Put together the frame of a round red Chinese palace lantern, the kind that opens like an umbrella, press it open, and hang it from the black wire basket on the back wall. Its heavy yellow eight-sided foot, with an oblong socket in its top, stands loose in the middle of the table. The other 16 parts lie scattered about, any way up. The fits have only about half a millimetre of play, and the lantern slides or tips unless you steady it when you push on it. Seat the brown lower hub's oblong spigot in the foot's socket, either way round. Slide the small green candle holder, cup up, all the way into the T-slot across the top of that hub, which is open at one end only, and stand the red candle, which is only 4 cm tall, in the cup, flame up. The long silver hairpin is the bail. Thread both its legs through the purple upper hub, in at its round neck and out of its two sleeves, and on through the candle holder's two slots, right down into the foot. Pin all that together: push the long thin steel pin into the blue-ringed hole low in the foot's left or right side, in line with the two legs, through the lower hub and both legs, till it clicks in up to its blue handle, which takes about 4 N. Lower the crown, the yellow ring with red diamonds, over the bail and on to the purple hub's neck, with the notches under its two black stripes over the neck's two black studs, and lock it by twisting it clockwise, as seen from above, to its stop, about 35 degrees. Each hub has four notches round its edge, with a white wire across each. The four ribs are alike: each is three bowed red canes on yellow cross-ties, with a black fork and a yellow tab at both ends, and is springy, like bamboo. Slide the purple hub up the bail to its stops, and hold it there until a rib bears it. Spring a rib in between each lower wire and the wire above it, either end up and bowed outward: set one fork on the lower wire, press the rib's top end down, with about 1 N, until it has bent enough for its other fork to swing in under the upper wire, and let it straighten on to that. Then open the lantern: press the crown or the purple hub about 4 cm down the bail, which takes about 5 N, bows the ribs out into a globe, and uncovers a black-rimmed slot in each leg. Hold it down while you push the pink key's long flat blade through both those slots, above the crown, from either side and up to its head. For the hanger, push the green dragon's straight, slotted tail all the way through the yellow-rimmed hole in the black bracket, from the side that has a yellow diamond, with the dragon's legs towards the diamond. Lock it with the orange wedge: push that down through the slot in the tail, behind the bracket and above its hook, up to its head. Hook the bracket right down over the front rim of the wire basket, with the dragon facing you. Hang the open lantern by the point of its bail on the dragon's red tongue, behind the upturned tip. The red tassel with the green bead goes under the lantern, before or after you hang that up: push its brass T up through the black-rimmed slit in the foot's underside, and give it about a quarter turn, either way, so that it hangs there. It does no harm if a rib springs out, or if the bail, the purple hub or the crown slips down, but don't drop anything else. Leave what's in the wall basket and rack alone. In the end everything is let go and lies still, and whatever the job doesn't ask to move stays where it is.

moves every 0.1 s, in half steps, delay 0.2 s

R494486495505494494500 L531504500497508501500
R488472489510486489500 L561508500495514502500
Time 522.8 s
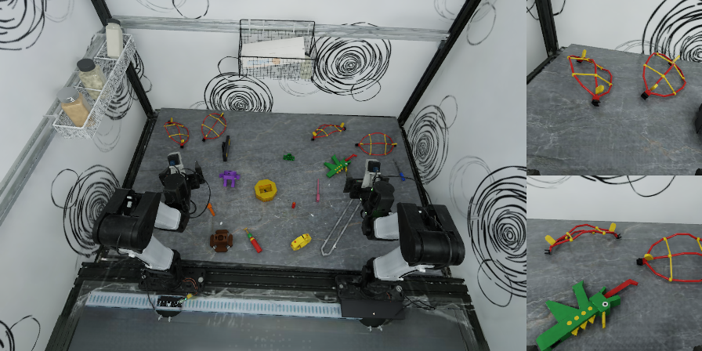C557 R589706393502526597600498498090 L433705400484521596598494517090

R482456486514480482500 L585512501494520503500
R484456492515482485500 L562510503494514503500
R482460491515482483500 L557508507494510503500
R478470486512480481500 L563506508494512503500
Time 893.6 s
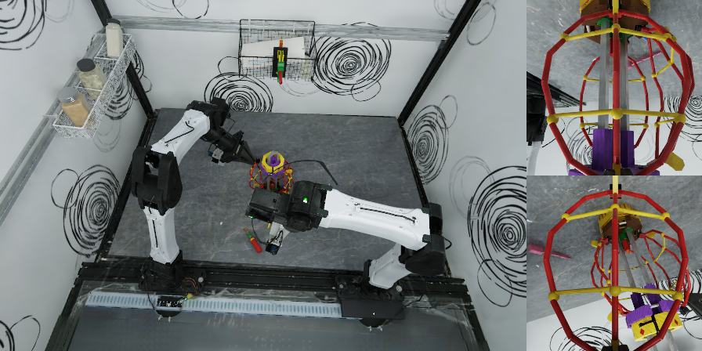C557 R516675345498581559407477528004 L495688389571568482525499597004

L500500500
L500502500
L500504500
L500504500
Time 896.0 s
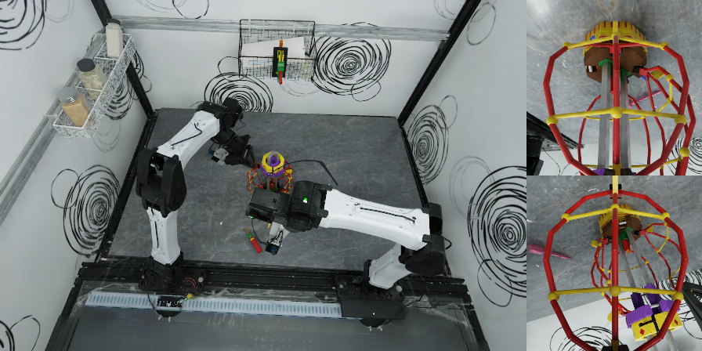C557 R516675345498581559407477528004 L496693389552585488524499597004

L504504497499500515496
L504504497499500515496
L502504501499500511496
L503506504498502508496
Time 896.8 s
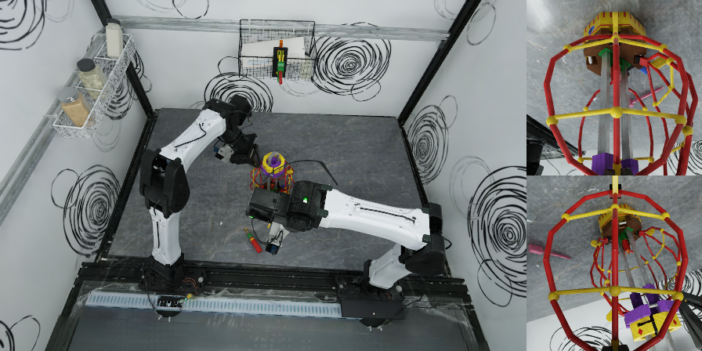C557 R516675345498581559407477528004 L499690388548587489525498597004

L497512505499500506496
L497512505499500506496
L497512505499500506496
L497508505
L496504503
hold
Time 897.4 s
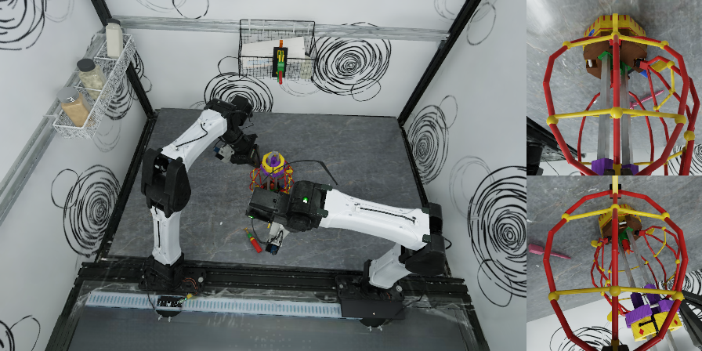C557 R516675345498581559407477528004 L499692388547588489526499597004

hold
hold
hold
L498496499
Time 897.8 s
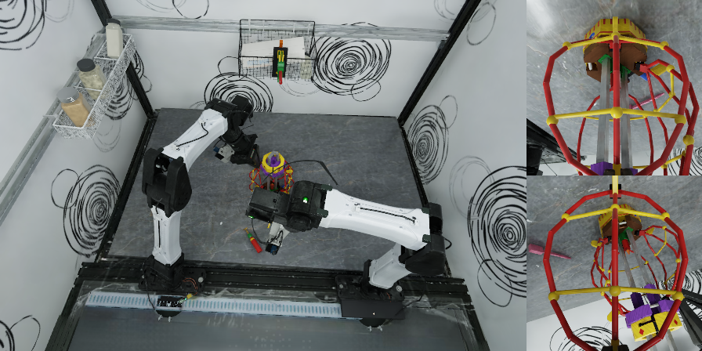C557 R516675345498581559407477528004 L499692388546588489526499597004

L498494499
L498490499
L498490499
L498490499
L497492501
L497494501
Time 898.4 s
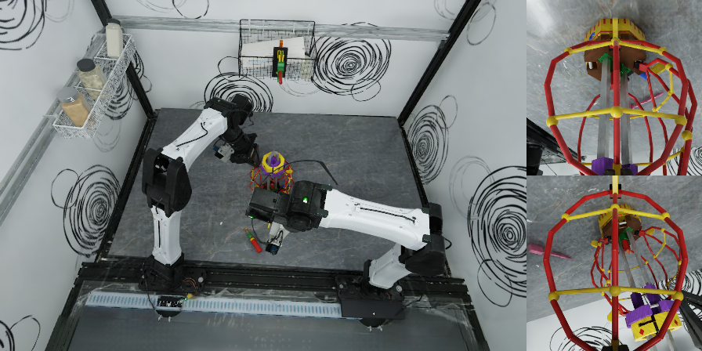C557 R516675345498581559407477528004 L499691388546588489525499597004

L499496502
hold
hold
hold
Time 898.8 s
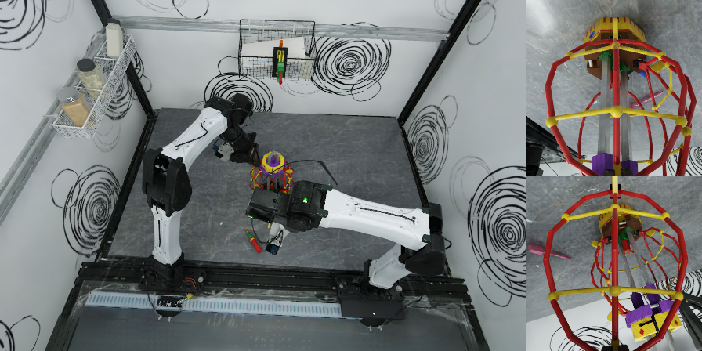C557 R516675345498581559407477528004 L499690388545588489525499597004

hold
L498496499
L498494499
L498494499
L498494499
L500496500500500500526
L500496500500500500526
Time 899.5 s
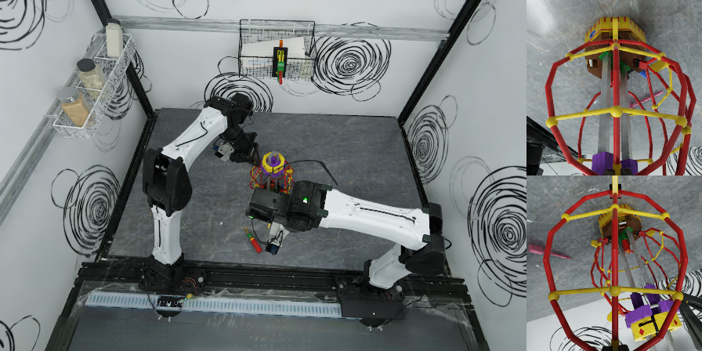C557 R516675345498581559407477528004 L499690388545588489525499597004

L500498500500500500519
hold
hold
hold
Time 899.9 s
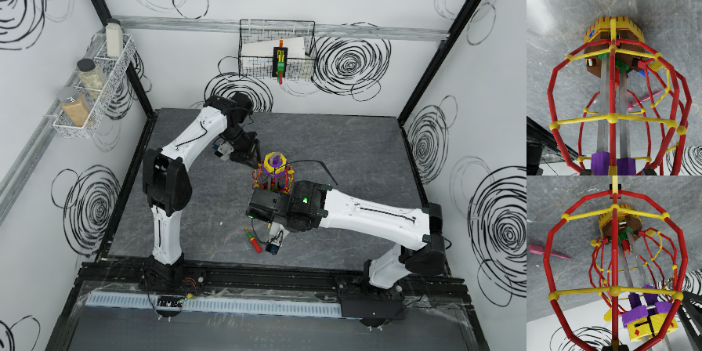C557 R516675345498581559407477528004 L498689388545589489525499597029

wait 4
R493498523509500491496 L488496496497502501500
R486498545517498480496 L475490492496504500500
R472506567522500471496 L467476503504502493500
R463506580526500468496 L460462516513500484500
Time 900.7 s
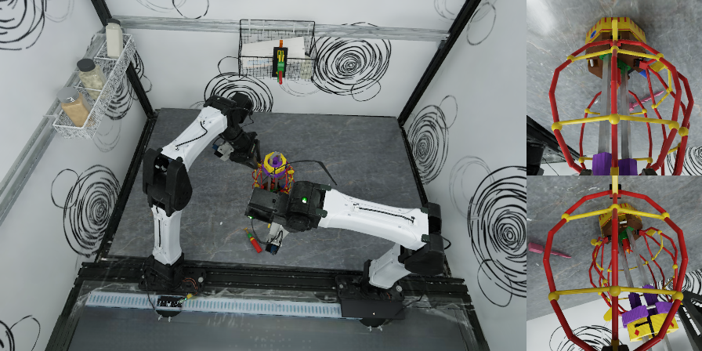C557 R515676346501580561405481527004 L498689387544589488527500596029

R466502575523502473496 L465454520519498481500
R467504573522500480496 L469446511529498470500
R466504570519498485496 L475440505540498462500
R471506564515498492496 L477440497547498457500
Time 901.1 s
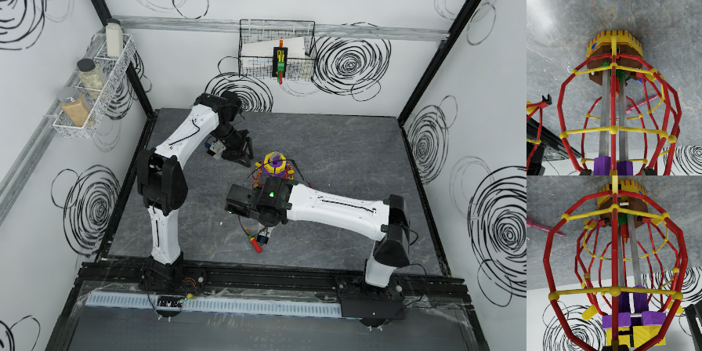C557 R509681357514573567404495526004 L491688390549587491524496597029

R473508556512498499496 L481438502554498452500
R485504542508498502496 L477452488551498454500
R492502532505500503496 L468468474544498458500
R502508526 L460476464540498462500
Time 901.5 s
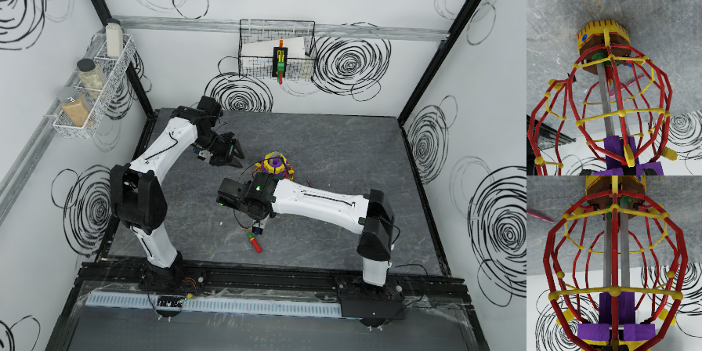C557 R506683365517569570403497526004 L485684385563577506518478596029

R504510518 L473474477535500471500
R505512512 L478478477533500475500
R504506509 L482484479531502475500
R503504508503500499496 L475494474527500478500
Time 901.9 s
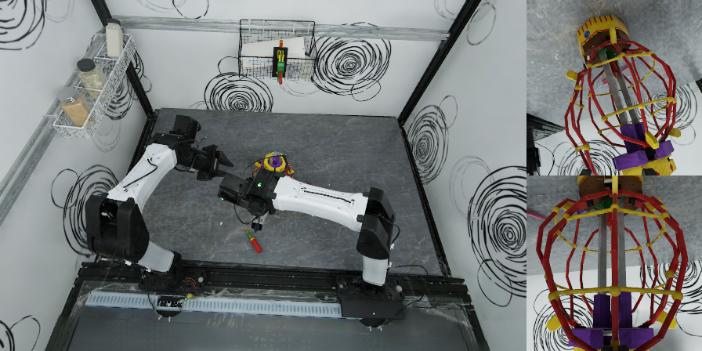C557 R507685367517569570403498526004 L478685378572567517510466593029

R504502509 L480488478526500480500
R504498509 L486484484525502482500
R505498507 L492482489523504485500
R505498507 L493484492520502488500
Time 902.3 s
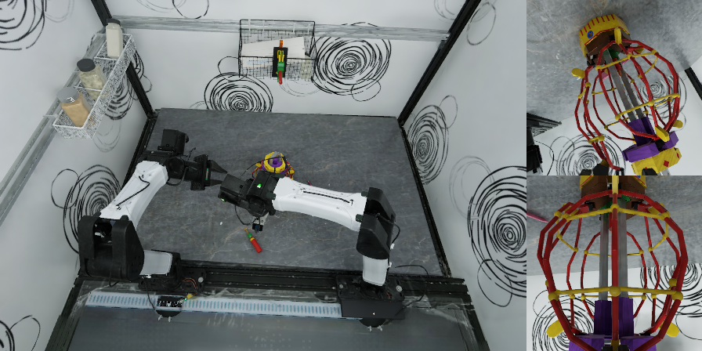C557 R507686367517569571403498525004 L473688373576561523505460592029

R503496506 L496486491519502490500
R503496506 L494488490518502491500
R503494506 L494488490518502491500
R504496505 L494488495515500492500
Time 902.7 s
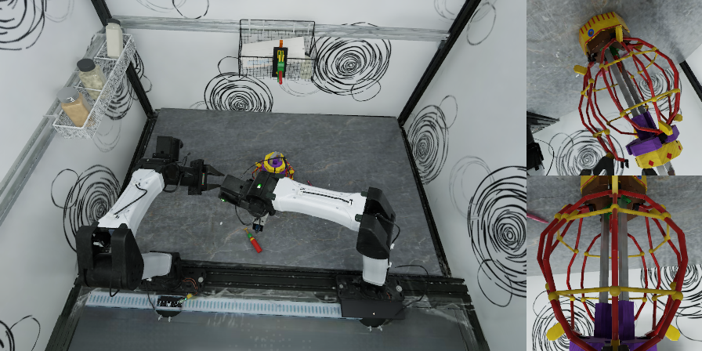C557 R507687367517569570403498525004 L471689371578558525503458591029

R504496505 L494490495514500494500
R504496502 L496486498514500494500
R502494501 L500484500514502494500
R500494500 L502484501514502494500
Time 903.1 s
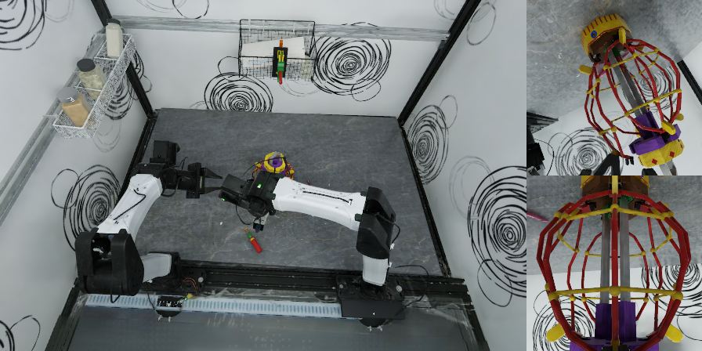C557 R508687368518568571403499526004 L470690370578557526501457590029

R501494498 L504484502514502494500
R501494498 L502484501513502496500
R501494498 L503482504513502496500
R501496498 L501484503511502497500
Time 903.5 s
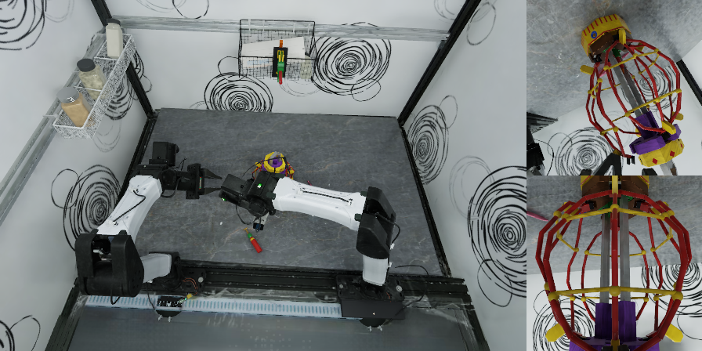C557 R508687368518568571403498526004 L470690370578556527501456590029

L501492503506502497500
hold
hold
hold
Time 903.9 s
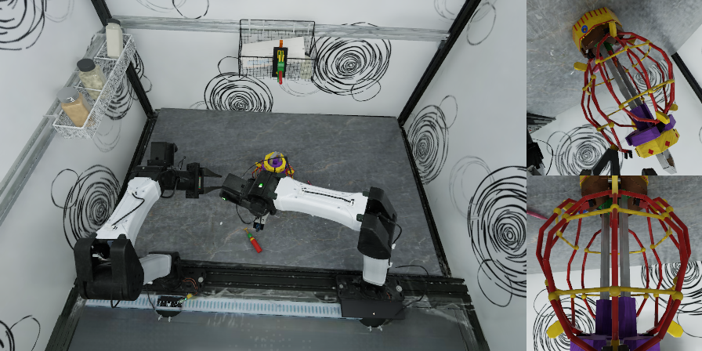C557 R508686368517568571403498526004 L470688370579554529501452588029

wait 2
R500504500
R500504500
R500504500
R497502501
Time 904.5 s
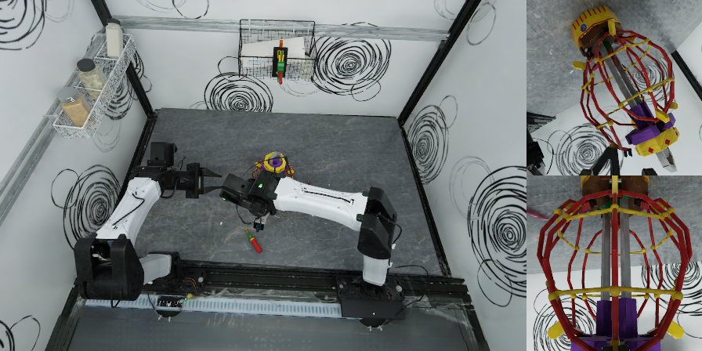C557 R508687368518568571403498526004 L470687370580553529501452588029

R497502501
hold
hold
hold
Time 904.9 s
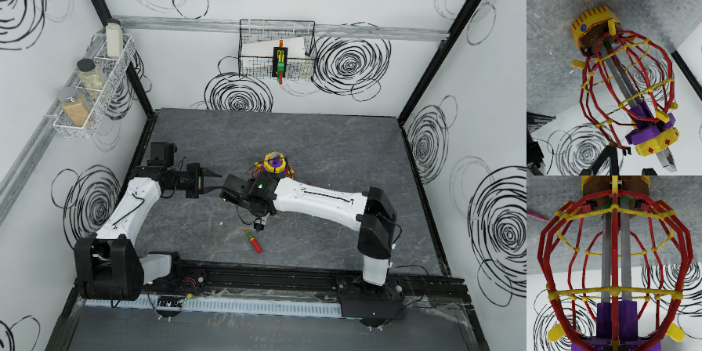C557 R508687368518568571403498526004 L470687370580553529501452588029

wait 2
R500504500
R500504500
R500504500
hold
R498502499
R500504500
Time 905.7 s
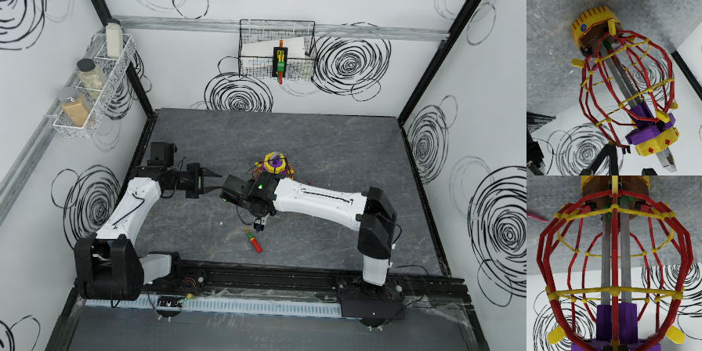C557 R508688368517568571403498526004 L470688370580553529501452588029

R500506500
R500504500
R500504500
R500504500
R500506500
R498504499
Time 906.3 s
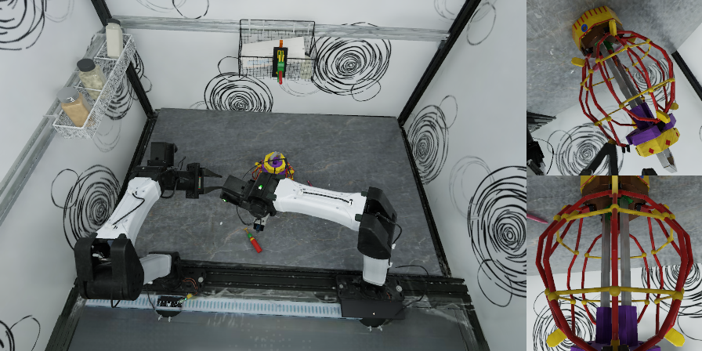C557 R508689368518568571403498526004 L470688370580553528501452588029

R498506499
R498506499
R500508500
R500504500
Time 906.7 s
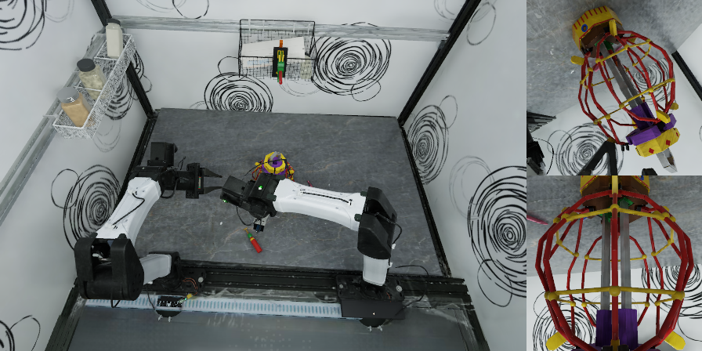C557 R508689368518568571403498526004 L470688370580553528501452588029

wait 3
R497506494498502499496
R494510490496502500496
R494516490488500501496
R494524490481498502496
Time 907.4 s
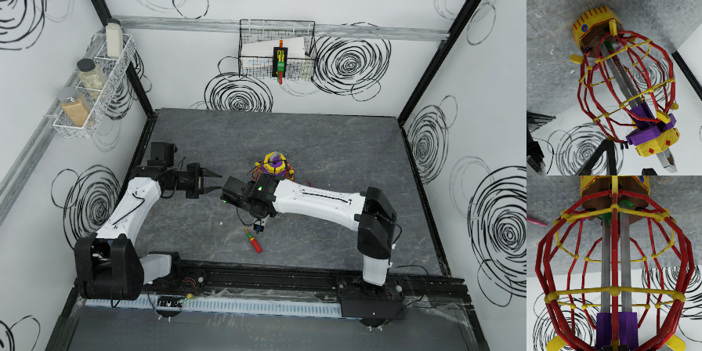C557 R508690368518568571404497526004 L470688370580553528501452588029

R493526487474496502496
R493528483469494504496
R491526486467496503496
R493522487469496504496
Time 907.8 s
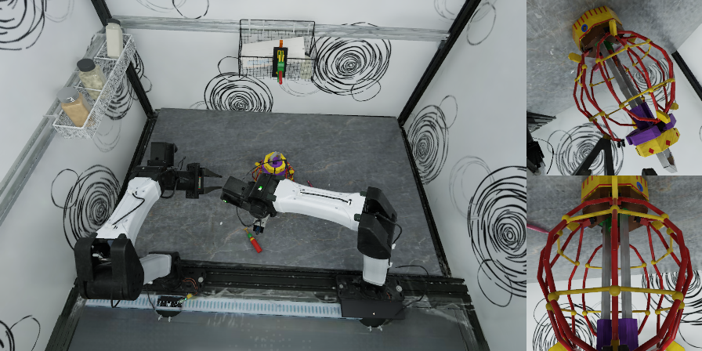C557 R508691367516572567403498526004 L470688370580553528501452588029

R494520490470496502496
R496524491468494501496
R497520494470494502496
R496518495470496500496
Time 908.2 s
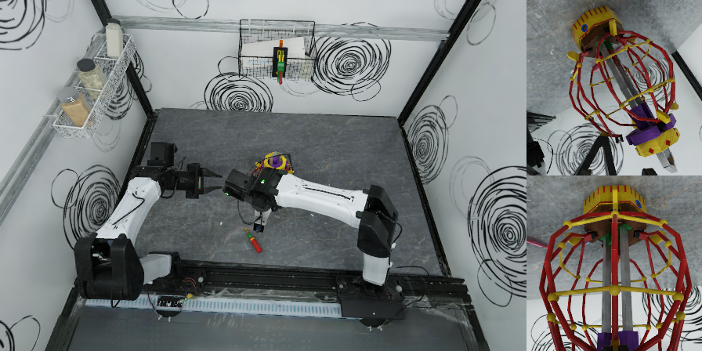C557 R508692367514579560403497526004 L470688370580553528501452588029

R496516498473496500496
R496514500476496499496
R496520500476496499496
R496520500476496499496
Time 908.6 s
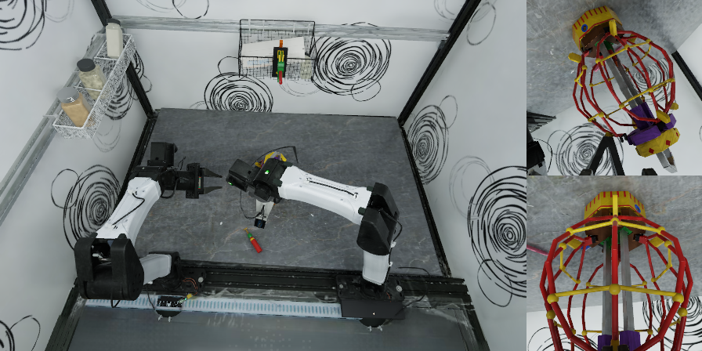C557 R509691369512583554404497526004 L470688370580553528501452588029

R495518502479498498496
R496516503481498497496
R495514504487500500496
R493512505490500502496
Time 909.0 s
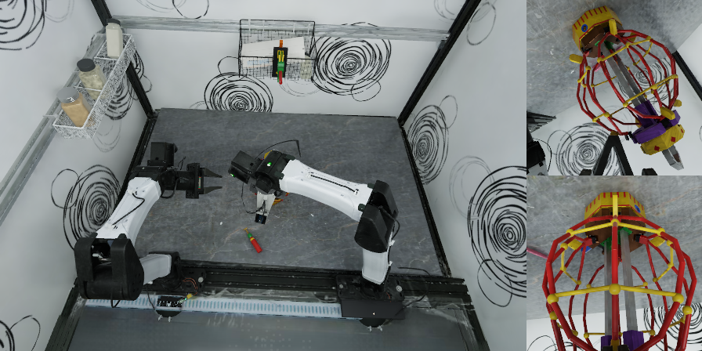C557 R509690371511586550404497526004 L470688370580553528501452588029

R491512504491500500496
R492512503491500500496
R492512503492500498496
R492512503494500499496
